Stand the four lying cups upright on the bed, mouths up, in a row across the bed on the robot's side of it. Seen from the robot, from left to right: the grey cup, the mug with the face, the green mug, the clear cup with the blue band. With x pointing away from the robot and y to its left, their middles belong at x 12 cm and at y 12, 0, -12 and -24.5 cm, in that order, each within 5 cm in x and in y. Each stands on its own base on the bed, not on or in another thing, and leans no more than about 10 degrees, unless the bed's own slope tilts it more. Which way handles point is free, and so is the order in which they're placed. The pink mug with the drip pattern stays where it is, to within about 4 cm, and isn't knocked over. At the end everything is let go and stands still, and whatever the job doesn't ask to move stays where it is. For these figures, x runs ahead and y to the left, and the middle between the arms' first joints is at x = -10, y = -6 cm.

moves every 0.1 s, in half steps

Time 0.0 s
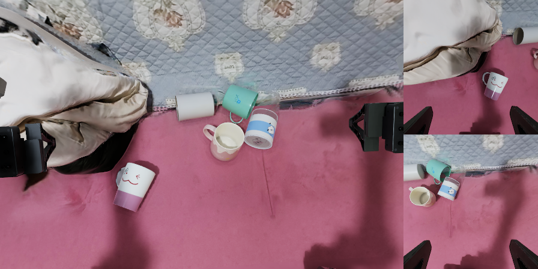C566 R576596300498586551600499506092 L429597291498588547600499506092

R493518514492502503500
R488536527484504505500
R481556541475508508500
R475564544471512508500
R479552535477514506500
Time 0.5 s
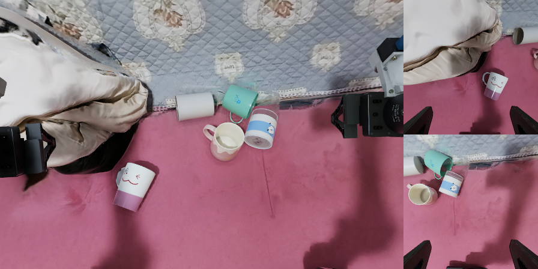C566 R573606307495592538600504504092 L429597291498588547600499506092

R479550535479516507500
R477550536479516507500
R473560542475516506500
R480540533484512505500
R480536533488514503500
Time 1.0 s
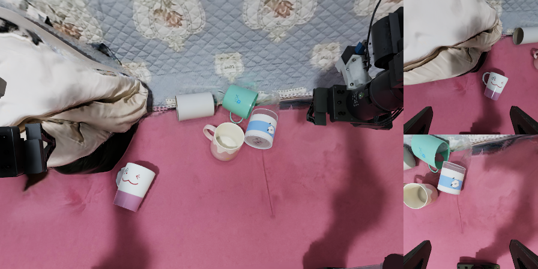C566 R569619313493597522600508497092 L429598291498588547600499506092

R475534536488514503500
R469550544482514505500
R477538536488512503500
R476538532488514505500
R472538534488514505500
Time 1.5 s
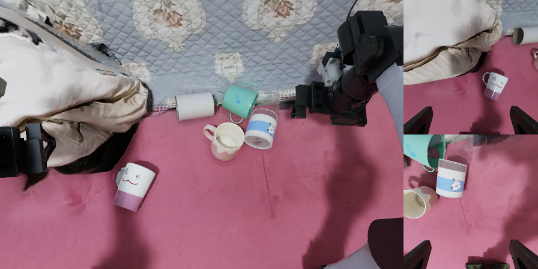C566 R564630319492599509599509488092 L429598291498588547600499506092

R465554542484514505500
R470542530488512505500
R468540528487512507500
R466540534489514507500
R457558539485514509500
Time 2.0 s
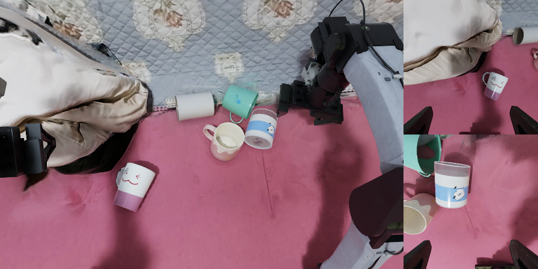C566 R560642324490599497598509481092 L429598291498588547600499506092

R464546528487512507500
R466542526489512507500
R466536530494512506500
R466540530492512505500
R466540524490510505500
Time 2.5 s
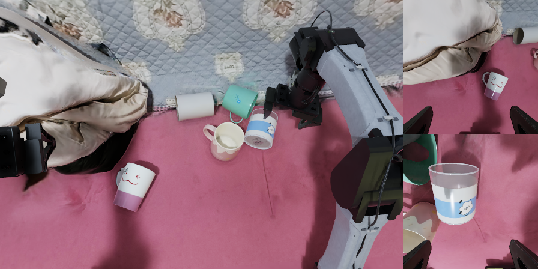C566 R555654328488598486596508474092 L429598291498588547600499506092

R470532522494508506500
R475522520498508506500
R477516518498506506500
R479512517500506506500
R479512517500506504500
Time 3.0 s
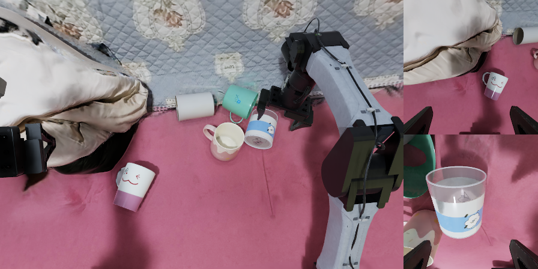C566 R552660329485597482595509470092 L429598291498588547600499506092

R481512515500504504500
R479514517500504504500
R481514517500504504500
R483508515
R485502513
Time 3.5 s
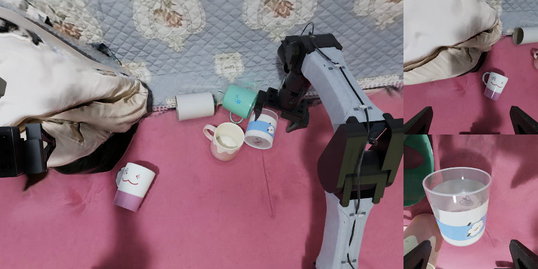C566 R551663330485597479594508468092 L429598291498588547600499506092

R487498513
R487496513
R487496513
R487498513
R487498513
R487498511
R487498511
R487498511
R487498511
R487498511
R487498511
R487498511
R487498511
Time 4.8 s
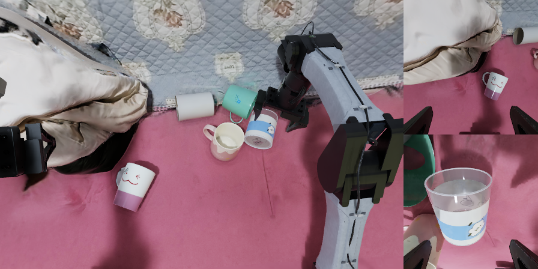C566 R551662330484597480594509468092 L429598291498588547600499506092

R489498511
R491500509
R494500506
R496500506
R496500506
R496500506
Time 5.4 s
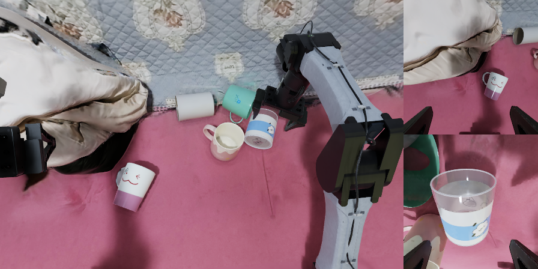C566 R550662331484597481594509467092 L429598291498588547600499506092

R498500504
R498500504
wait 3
R490524497496498502500
R483548491490498503500
R479566486486496505500
R479574478484496505500
R486570473484496505500
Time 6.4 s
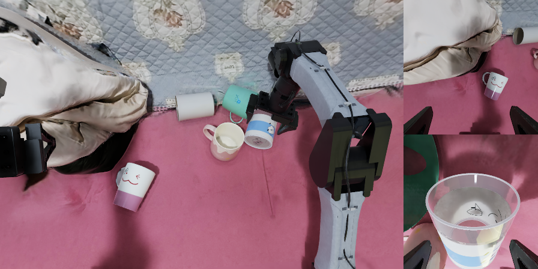C566 R546671331482595476594510468092 L429598291498588547600499506092

R490564471484496505500
R494550473486496503500
R494542475488496503500
R495530480492496501500
R497524482494496502500
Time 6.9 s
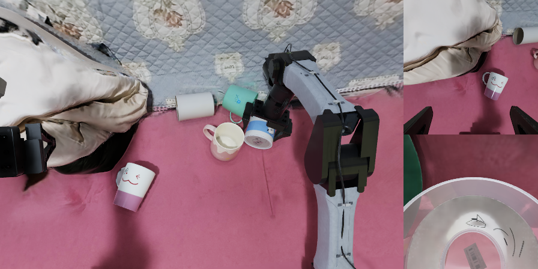C566 R545678329480594472594510468092 L429598291498588547600499506092

R499518482494496502495
R501516482494498502495
R501514482494498502490
R503514484494496502490
R503512484494496502490
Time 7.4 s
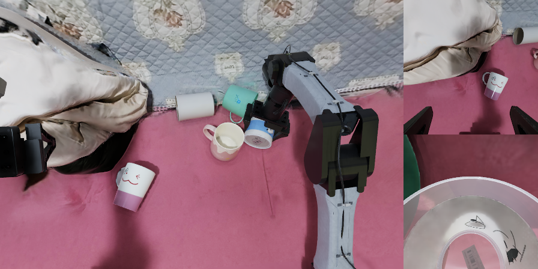C566 R544679329480594471594510468083 L429598291498588547600499506092

R503512484494496502490
R503514486494498502495
R503512486496498502495
R501486490496498500495
R503458490496500500505
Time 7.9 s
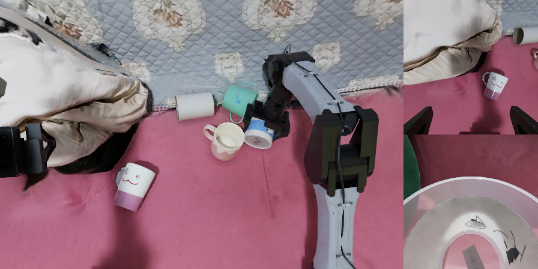C566 R544679329480594471594510468083 L429598291498588547600499506092

R517430493504502496500
R530412498515502493500
R530422500515502493500
R524434500514502495505
R520462497508502495500
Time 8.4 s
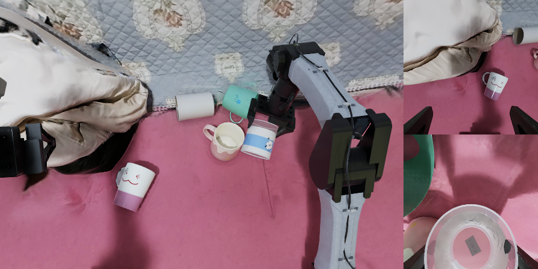C566 R546669328482595473595509469079 L429598291498588547600499506092

R518476495
R517478493502502496505
R516478495
R516478495
R516478495
R516478495
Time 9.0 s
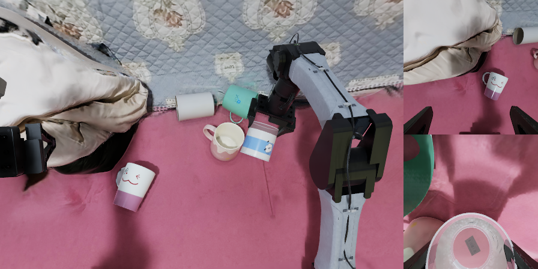C566 R546669328482595473594509469079 L429598290498588547600499506092

R516478495
R514480497
R510480497
R506486496
R502494494
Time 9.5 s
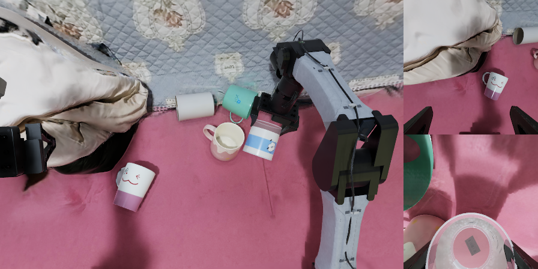C566 R547667328483595475594509468079 L429598290498588547600499506092

R502496494
R502496494
R502496494
R502496494
R502496494
R502496494
R502496494
R502496494
R502496494
R502498496
hold
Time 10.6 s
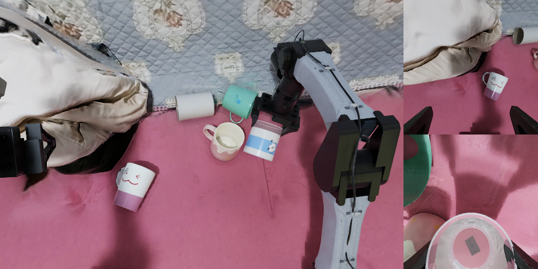C566 R548666328483595475594509468079 L429598290498588547600499506092

hold
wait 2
R500512500
R500520500
R500526502
R500518506
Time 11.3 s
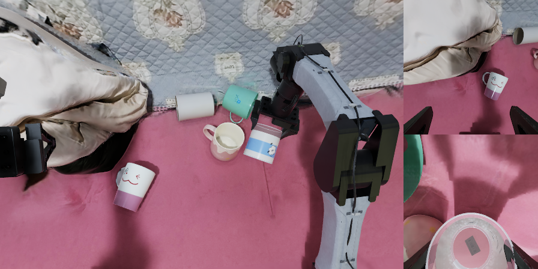C566 R548669326483595473594508468079 L429598290498588547600499506092

R500516506
R498520506
R498524504
R500526504
R500530504
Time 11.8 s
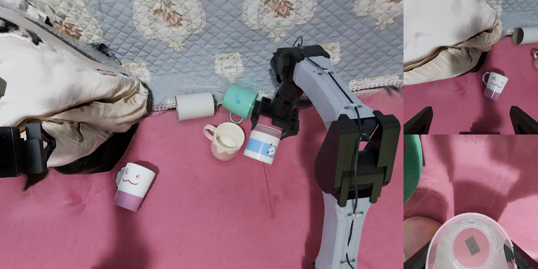C566 R548669326483595474594508468079 L429598290498588547600499506092

R498530504500500500514
R498530504500500500513
R498526500498500500508
R498520502
R498518504
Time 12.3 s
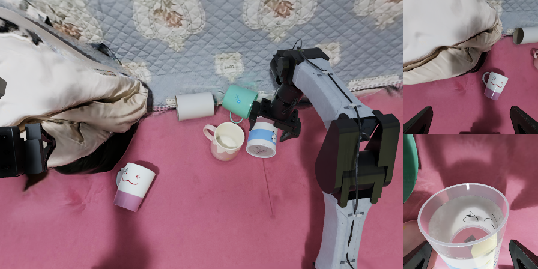C566 R548671326483595475594508468091 L429598290498588547600499506092

R498518504
R498518504
R498516504
R498516504
R498516506
R498516506
R498516506
R498516506
R498516506
R498516504
R498514502
R498514500
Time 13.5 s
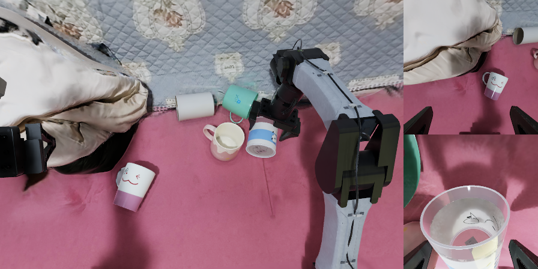C566 R548671327483596476594509468091 L429598290498588547600499506092

R498514500
R498514500
R498514500
R498514500
R498514500
R498514500
R498514500
R498512500
R498506500
hold
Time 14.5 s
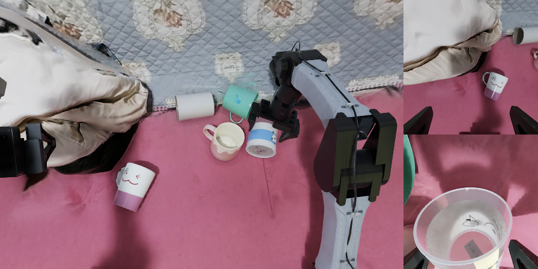C566 R548673327483595475594508467091 L429598290498588547600499506092

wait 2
R492512497491490509500
R486522495483482517500
R484526495482480521500
R486520497487484519500
R490506501493490516500
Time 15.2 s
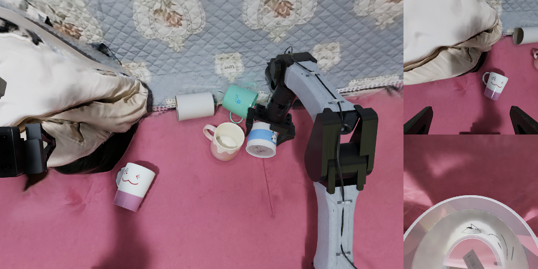C566 R546679325480591463596511473091 L429598290498588547600499506092

R492502503497494512500
R494500504499496510500
R494500502497496508500
R496498502498498506500
R496496502500498506500
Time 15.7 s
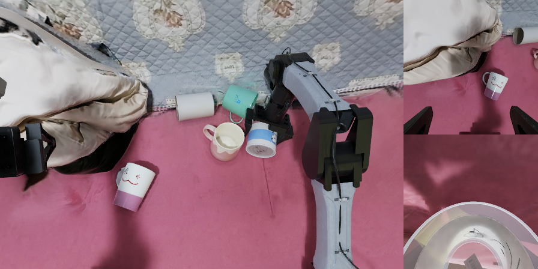C566 R546680325478590462596513475091 L429598290498588547600499506092

R498494500500498506495
R498494500500498506495
R498496500500498506490
R498496500500498504490
R498496500500498504490
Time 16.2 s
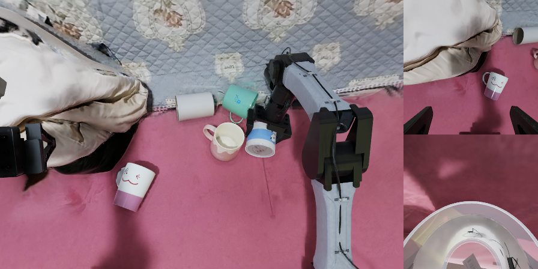C566 R546680325478590462596513475081 L429598290498588547600499506092

R498496500500498504490
R498494500500498504495
R498496500500498504495
R502462500502500502495
R508430501504502500505
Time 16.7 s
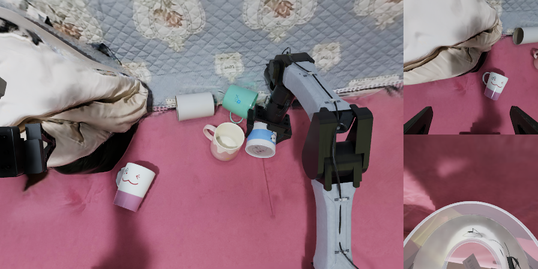C566 R546679324478589460596512475081 L429598290498588547600499506092

R522410502514504495500
R535398509529504490500
R532410506529504490500
R522432502519502493500
R512464497508502497500
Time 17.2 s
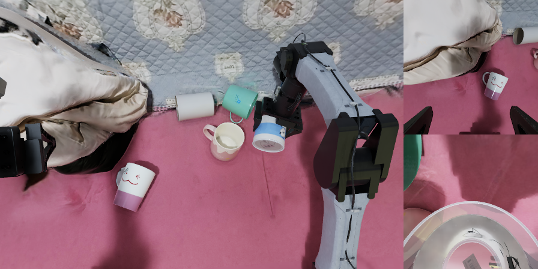C566 R549668325481593469596511475081 L429598290498588547600499506092

R508482495
R506480494
R506478496
R506478498
R506478498
R506478498
R506476496
R506476496
R506476498
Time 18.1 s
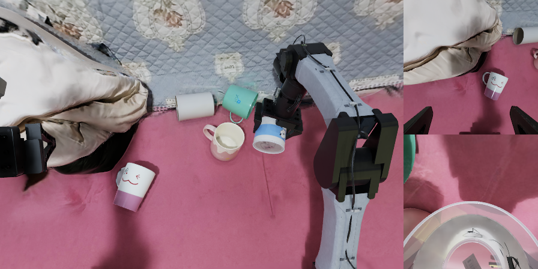C566 R549669324481593468596510474081 L429598290498588547600499506092

R504476500
R504476500
R504476500
R504476500
R504476500
R504476500
R504478500
R502486500
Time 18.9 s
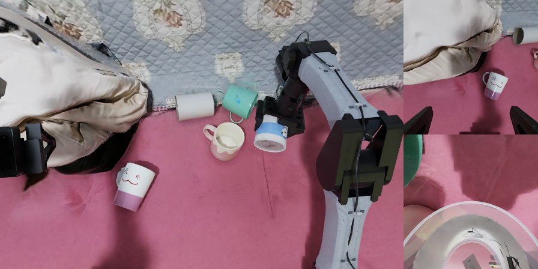C566 R550666325481594471596511474081 L429598290498588547600499506092

R502496498
hold
hold
hold
hold
R502492494506500494500
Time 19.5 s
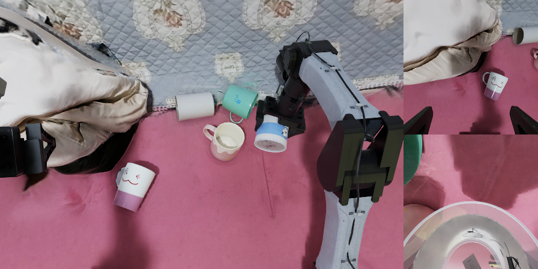C566 R550666324481594471596511474081 L429598290498588547600499506092

R505484490515502487500
R505472486523504482500
R503466482530504476500
R498468474532504472500
R494472468532506470500
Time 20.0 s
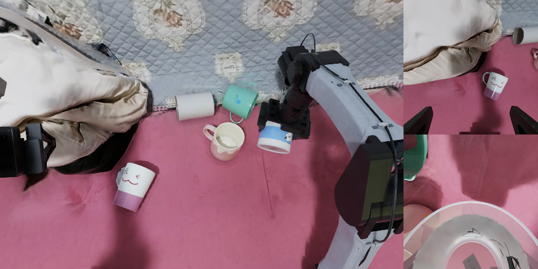C566 R552660322492599491596505473081 L429598290498588547600499506092

R497476464534508468500
R497480464536510468500
R497484464536510468500
R495486464536512468500
R497490464538512469500
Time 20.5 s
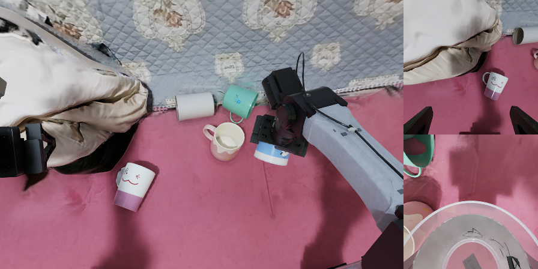C566 R549656314509598519595497470081 L429598290498588547600499506092

R496492466540512471500
R498492466542512471500
R500494466544512471500
R504496466546512471500
R508496467548514471500
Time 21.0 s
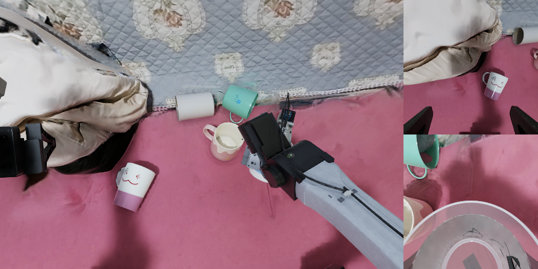C566 R546655305522586546594494466081 L429598290498588547600499506092

R510494467548514473500
R512494467550514473500
R516496469552512476500
R518498469554510476500
R520502469556510476500
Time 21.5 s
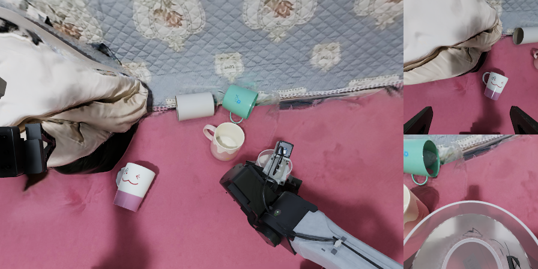C566 R546658296532565569592495462081 L429598290498588547600499506092

R522508469556510476500
R524522474550508479500
R524528480543508481500
R521528485531508480500
R517526491519506481500
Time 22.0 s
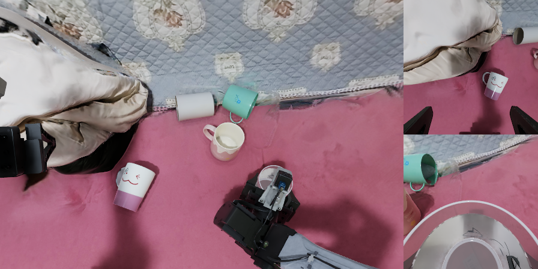C566 R548664292537544582591499459081 L429598290498588547600499506092

R508522499515504487500
R506524498509502489500
R506522496505500486500
R504518496505500488500
R504516496503500488500
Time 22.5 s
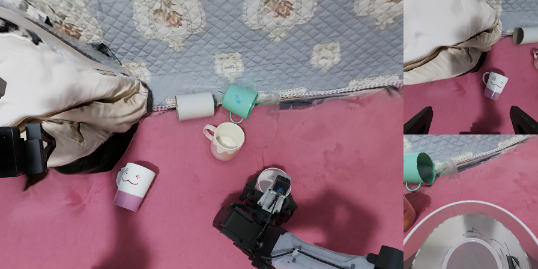C566 R549669292539540583591500458081 L429598290498588547600499506092

R504518496503500488500
R504518496503500488500
R504520496503500488500
R504514496503500488500
R504508496503500488500
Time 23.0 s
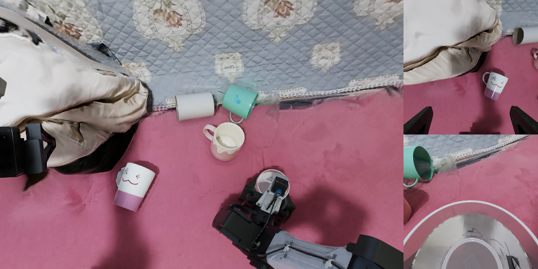C566 R549672292539540583590499457081 L429598290498588547600499506092

R504502496503500490500
R502502498503500490500
R502502498503500490500
R502502498503500490500
R502502498503500490500
R502502498503500490500
R502502498503500492500
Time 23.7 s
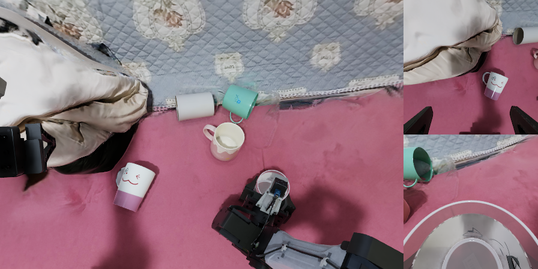C566 R549672291540538583590498457081 L429598290498588547600499506092

hold
hold
hold
hold
hold
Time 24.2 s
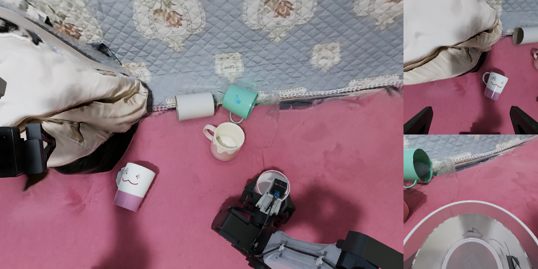C566 R550672291541537584590497457081 L429598290498588547600499506092

hold
hold
R498502500498498500514
R498502500498498500511
R498502500498498500507
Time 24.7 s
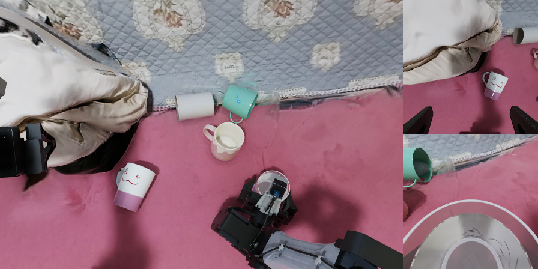C566 R550672291541537583590496457091 L429598290498588547600499506092

hold
hold
hold
R494498494
R491494485498500502500
R483484479
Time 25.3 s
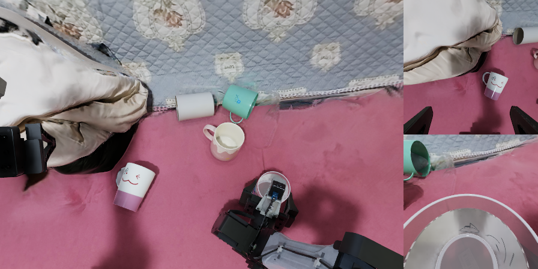C566 R550673289542538582591489459091 L429598290498588547600499506092

R471470480505504512500
R466456478511504519500
R464446475514506525500
R460434473516506529500
R458428473518506533500
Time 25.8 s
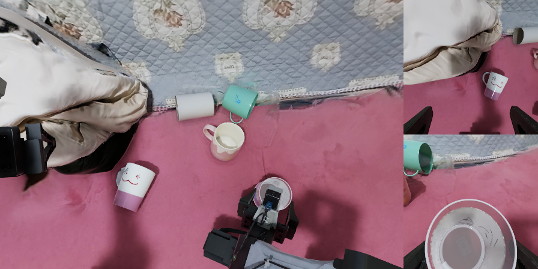C566 R548664281544537582590480461091 L429598290498588547600499506092

R450416470513502537500
R444408468505502536500
R437412483495496540500
R436424501487492539500
R450442521480486527500
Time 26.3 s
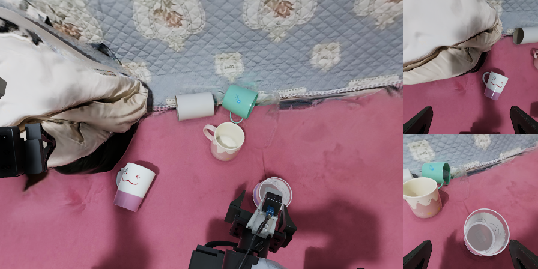C566 R537648278533545583593498464091 L429598290498588547600499506092

R458458533477478514500
R471472544478474504495
R476476550478470498495
R484482559478464494490
R489490565478460492490
